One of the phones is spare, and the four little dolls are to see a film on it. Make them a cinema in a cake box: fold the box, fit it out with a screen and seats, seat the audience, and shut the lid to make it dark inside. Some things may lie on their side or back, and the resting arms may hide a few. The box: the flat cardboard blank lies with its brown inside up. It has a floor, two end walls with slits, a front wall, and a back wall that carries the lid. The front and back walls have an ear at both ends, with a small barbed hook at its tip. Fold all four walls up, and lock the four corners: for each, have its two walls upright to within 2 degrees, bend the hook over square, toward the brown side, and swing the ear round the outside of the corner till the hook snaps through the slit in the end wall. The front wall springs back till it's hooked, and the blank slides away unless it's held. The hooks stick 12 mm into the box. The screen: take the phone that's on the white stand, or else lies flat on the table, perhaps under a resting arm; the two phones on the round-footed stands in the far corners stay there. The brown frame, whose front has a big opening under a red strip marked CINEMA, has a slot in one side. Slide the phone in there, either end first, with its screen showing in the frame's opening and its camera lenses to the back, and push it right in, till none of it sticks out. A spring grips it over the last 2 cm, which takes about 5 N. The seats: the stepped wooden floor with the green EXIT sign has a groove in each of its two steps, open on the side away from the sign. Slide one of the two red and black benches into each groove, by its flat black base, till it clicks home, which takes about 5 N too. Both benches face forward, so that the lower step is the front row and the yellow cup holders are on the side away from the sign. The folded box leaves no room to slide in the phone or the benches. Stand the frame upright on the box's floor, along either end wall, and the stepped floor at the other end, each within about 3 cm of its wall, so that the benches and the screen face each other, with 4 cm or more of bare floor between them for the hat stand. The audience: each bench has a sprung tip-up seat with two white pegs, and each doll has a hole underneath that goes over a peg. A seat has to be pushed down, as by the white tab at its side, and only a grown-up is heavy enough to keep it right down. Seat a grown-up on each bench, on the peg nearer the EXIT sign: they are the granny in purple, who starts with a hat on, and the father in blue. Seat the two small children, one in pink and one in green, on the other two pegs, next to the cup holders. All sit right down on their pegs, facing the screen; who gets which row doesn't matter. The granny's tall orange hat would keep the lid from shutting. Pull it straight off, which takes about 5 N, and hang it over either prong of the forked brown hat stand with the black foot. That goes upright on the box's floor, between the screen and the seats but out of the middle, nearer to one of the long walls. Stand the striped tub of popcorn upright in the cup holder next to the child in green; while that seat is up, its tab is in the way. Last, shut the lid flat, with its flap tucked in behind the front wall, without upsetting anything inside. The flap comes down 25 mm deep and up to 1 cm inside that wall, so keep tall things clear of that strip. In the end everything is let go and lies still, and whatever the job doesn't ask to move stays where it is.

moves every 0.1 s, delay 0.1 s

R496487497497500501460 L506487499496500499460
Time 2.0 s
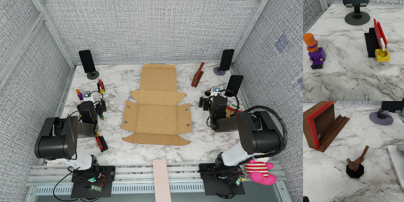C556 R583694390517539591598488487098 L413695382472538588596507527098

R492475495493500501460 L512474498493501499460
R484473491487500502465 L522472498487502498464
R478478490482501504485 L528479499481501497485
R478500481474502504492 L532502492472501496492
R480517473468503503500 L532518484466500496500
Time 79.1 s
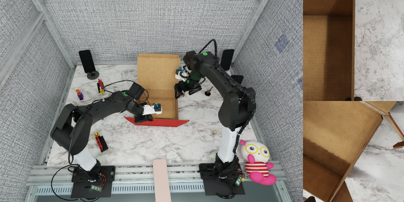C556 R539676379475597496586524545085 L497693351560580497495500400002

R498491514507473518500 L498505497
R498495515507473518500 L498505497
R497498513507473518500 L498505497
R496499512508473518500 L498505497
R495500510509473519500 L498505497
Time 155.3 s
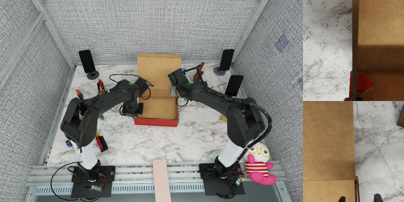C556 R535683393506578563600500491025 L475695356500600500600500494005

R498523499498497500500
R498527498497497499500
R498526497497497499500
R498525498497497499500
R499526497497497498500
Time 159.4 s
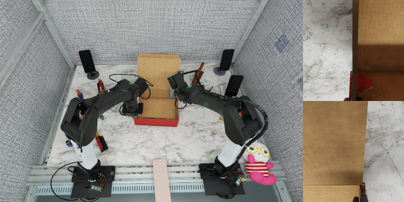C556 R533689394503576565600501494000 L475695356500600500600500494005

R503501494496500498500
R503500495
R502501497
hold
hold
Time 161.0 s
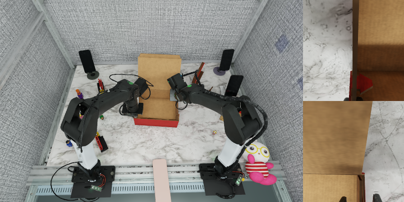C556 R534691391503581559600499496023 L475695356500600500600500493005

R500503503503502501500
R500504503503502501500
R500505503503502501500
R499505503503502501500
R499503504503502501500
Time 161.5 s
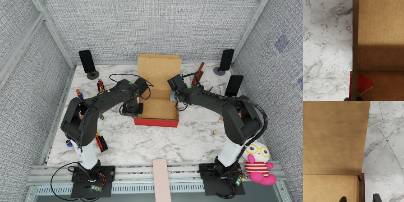C556 R534693391503580559600499496023 L475695356500600500600500493005

R499501504503502500500
R499500504503502500500
R499500503503502500500
R499500503502502501500
R499500503
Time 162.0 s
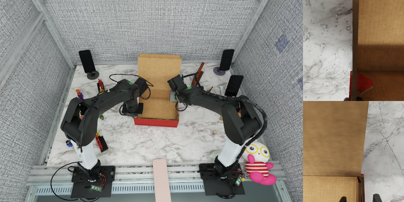C556 R534694391504580560600499495023 L475695356500600500600500493005

R500500503502502500491
R499500502502501500491
R500500501501501500495
hold
hold
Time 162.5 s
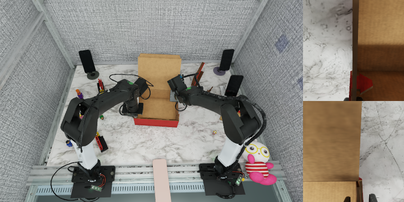C556 R535694392505579561600500493016 L475695356500600500600500493005

hold
R499500499500499500493
R499500499500499500493
hold
hold
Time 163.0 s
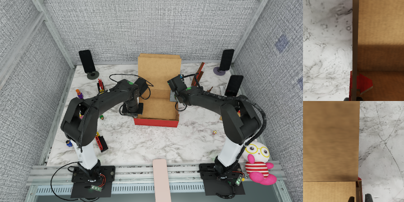C556 R535694392505579561600500492008 L475695356500600500600500493005

hold
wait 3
R499500499499499500492
R499499499500499500492
hold
hold
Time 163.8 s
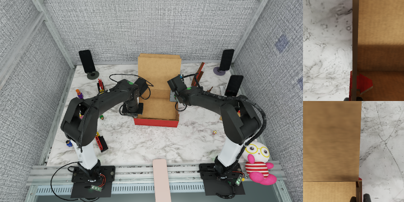C556 R535694392505579562600499493005 L475695356500600500600500493005

hold
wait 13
L499501500500500501528
L499501500500500500528
L499500500500500500519
R502499502 L500493501
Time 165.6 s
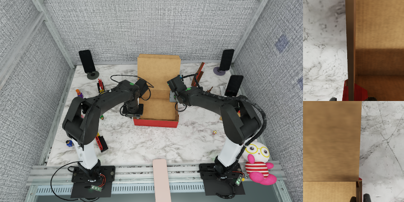C556 R534694391504579561600500494005 L475697356499600498600501493031

R503499502 L501491502
R503499502 L501491502
R503499502 L500479501
R502499502 L500467501
R502499501 L501457502
L501453501
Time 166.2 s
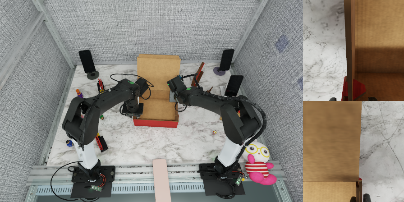C556 R534694391504579561600500494005 L475694356499600498600501493031

L499466498
L497481495
L496491494
L497494496
L494495510504507497500
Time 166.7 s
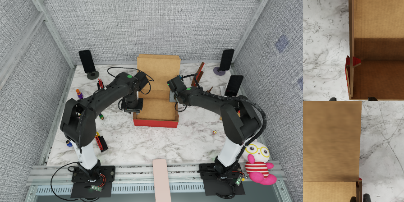C556 R534694391504579561600500494005 L475685356499600498600501493031

L490495523508512494500
L486497533511517492500
L486499537513519491500
L488501537514522491500
L492501537515524490500
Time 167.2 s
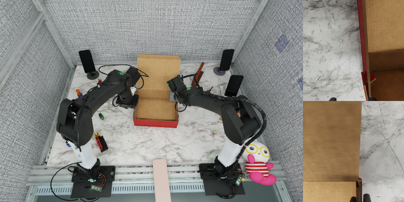C556 R534694391504579561600500494005 L469685365505600506598496479031

L493500539516524490500
L493499541518524491500
L493498542519524491500
L493499542519524492500
L494499540519523493500
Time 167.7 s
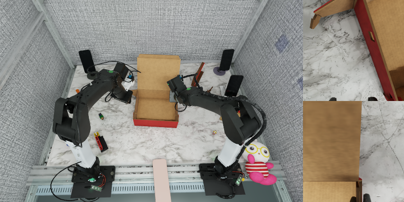C556 R534694391504579561600500494005 L463686377517597518589492455031

L496501537517521494500
L499504532515518495500
L502505524511513495500
L502506521509511496500
L501505519508509496500
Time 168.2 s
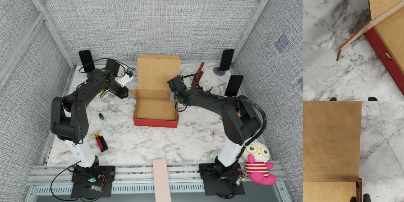C556 R534694391504579561600500494005 L460685387527592528578496437031

L500505519508508496500
L500505519508507496500
L500505518507507496500
L500506518507507496500
L500506518507507497500
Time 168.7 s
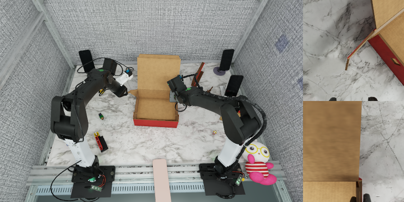C556 R534694391504579561600500494005 L459686391531590532572499431031

L501504516506505497500
L503503513505504497500
L503503511504502497500
L503502510504502497500
L503503510503501497500
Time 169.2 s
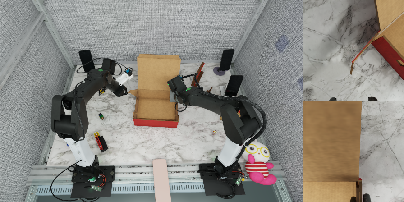C556 R534694391504579561600500494005 L458686392532589533570501428031

L503503510503501497500
L502503508502501497500
L501502506
L501500503
hold
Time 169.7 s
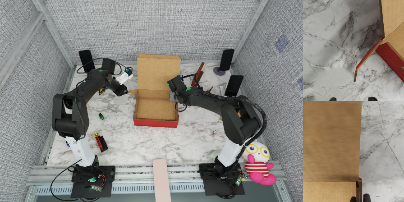C556 R534694391504579561600500494005 L459687395535587534569500428031

hold
hold
hold
L503510499
L507519499500499500500
L510525503
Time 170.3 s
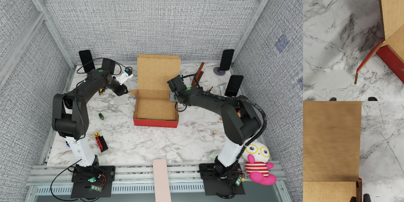C556 R534694391504579561600500494005 L459688395536587535569500428031

L511526508
L511518511
L508512509
L504505506
L503501504
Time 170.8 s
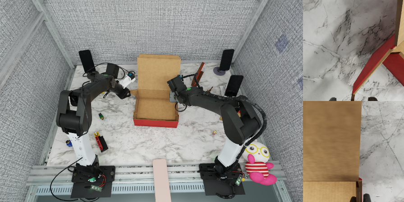C556 R534694391504579561600500494005 L462696397537587534569500427031

L502501501500498501476
L502502500500498502476
L502502500500498502488
L502502500
hold
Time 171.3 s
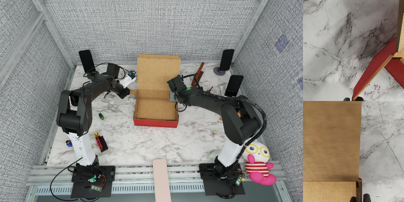C556 R534694391504579561600500494005 L463696397536586535569500428005

hold
L500501496499492500500
L502500492499485500500
L504497490499479500500
L504489493501476500500
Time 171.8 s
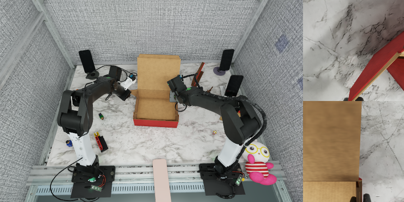C556 R534694391504579561600500494005 L463701394531589534575499434005

L504480497503474500500
L502479499503473500500
L501481499502472500500
L500484497501472501500
L499485496500471501500
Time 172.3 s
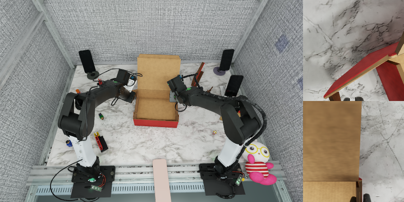C556 R534694391504579561600500494005 L467700391518590539591500458005

L499486494499471501500
L499485494498471501500
L500483496498471501500
L501484498497471500500
L501489496495471500500
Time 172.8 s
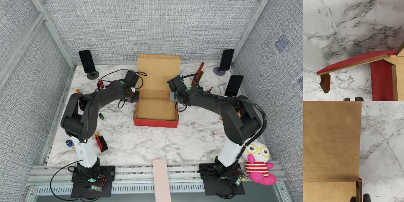C556 R534694391504579561600500494005 L471697389504591541600499492005

L499495493492471501500
L499496491491471501500
L501495492491472500500
R498500500 L502494492491473498500
R497500500 L502494493491473497500
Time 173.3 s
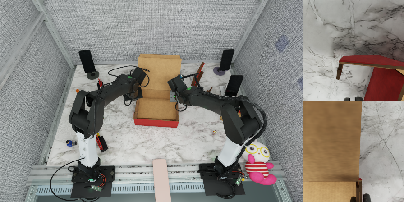C556 R535694392505579561600499493005 L471697389491594533597501523005

R497501500 L500495494491473496500
R497501501 L499497494490474495500
R497501501 L498498493489474494500
R497500501 L498499494489474493500
R497500501 L498500495489474492500
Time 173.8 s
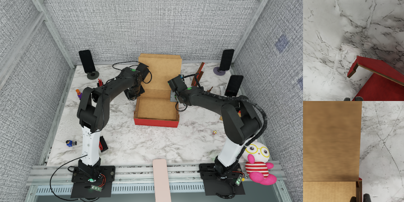C556 R535694392505579561600499493005 L472695390486597521584500555005

R497500501 L497501495489473491500
R497500500 L497501495489473491500
R497500500 L497501494489473491500
R497501500 L497500494489474491500
R497501500 L496500493489474490500
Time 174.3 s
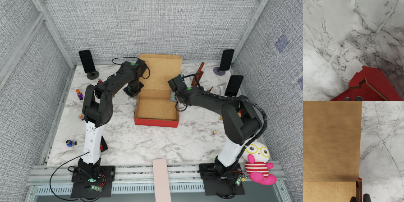C556 R535694392505579561600499493005 L472696393492599511564497577005

R497501500 L496499494489474489500
R498501500 L496498492490481492500
L497498491492488496500
L497497489493494498500
L496497489494497500500
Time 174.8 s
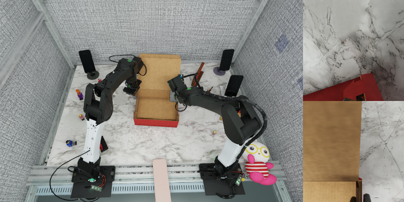C556 R535693392505578562600499494005 L472696395500600505544496590005

L496497489494498500508
L496497490494499500508
L496498491495499500505
L496499494496499500500
L497500495497499501500
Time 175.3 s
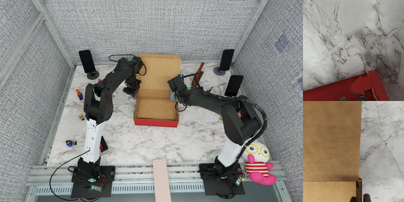C556 R535693392505578562600499494005 L472695393501600501542499591012

L497500498
L498491499
L498482500
L498474501503500500500
L498471500504500499500
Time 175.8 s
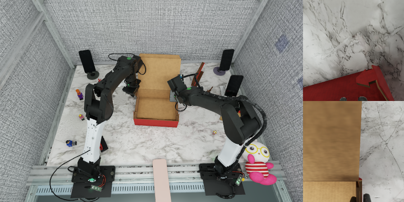C556 R534694392504578562600499494005 L472691393501600500542500591012

L497471498506500498500
L498465500509500497500
L499467501510500497500
L500472500508501498500
L500482500506501499500
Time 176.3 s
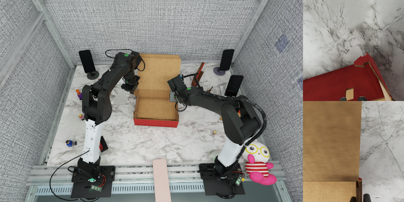C556 R534694392504579562600500494005 L472684393503600504541495591012

L500490500504501499500
L500491500504501499500
L500491500503501500500
L500489501504500499500
L501490502504500499500
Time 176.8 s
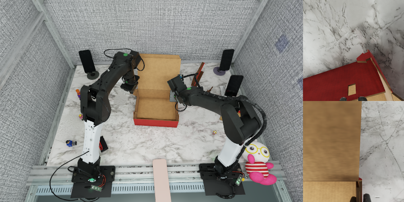C556 R534694392504579562600500494005 L471684392503600504541496591012

L501492502503500500500
L500497502
L500502501
L500503501
L500503501
L500503501
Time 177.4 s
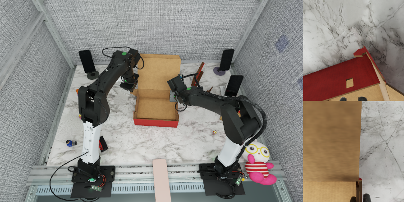C556 R534694392504579562600500494005 L471681392504600507541492591012

L500503501
L500502501
L501502501
L501502501
L500503500
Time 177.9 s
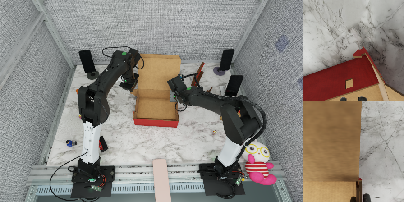C556 R534694392504579562600500494005 L471681393503600508541491591012

L500504500
L500504499
L500504499
L500502499
hold
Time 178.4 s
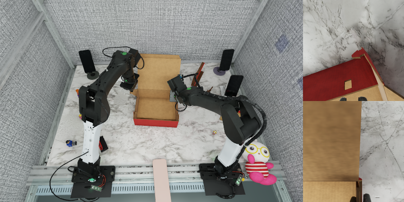C556 R534694392504579562600500494005 L471681393503600508541492591012

hold
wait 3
L501500501503508498540
L502500503505515496540
L503500502507521495540
L505492504510525493529
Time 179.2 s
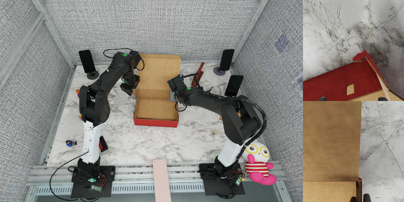C556 R534694392504579562600500494005 L472686392503600505550494587060

L505483508514526492520
L505480510516527492506
L506482510516527492500
L507485510516527493500
L507486510516527493500
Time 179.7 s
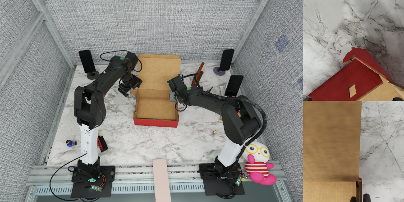C556 R534694392504579562600500494005 L472685392512598513572482567079

L507485510517527493500
L507483511518527494500
L507482511519527494500
L507481512521527494500
L507482511521527495500
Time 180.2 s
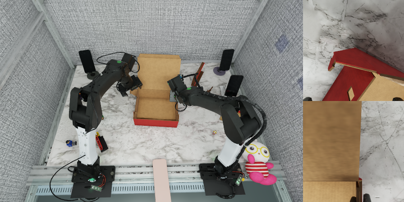C556 R534694392504579562600500494005 L473686393522596519587472540079

L507481512522527495500
L508480513523526495500
L508480513523526495500
L508479514524526496500
L508478514525526496500
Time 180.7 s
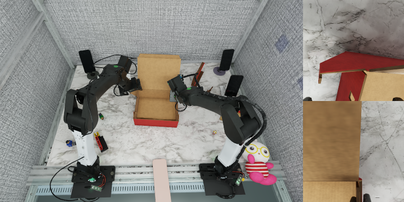C556 R534694392504579562600500494005 L474687393531592525594466509079

L508478514526526497500
L508477513526525497500
L508476514527525497500
L508476514528524497500
L508475514528524498500
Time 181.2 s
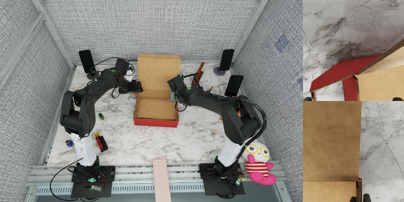C556 R534694392504579562600500494005 L475688394539587531592466480079

L509474514529524498500
L510474515530524498500
L511474514531524498500
L510474514531524499500
L509473514532523499500
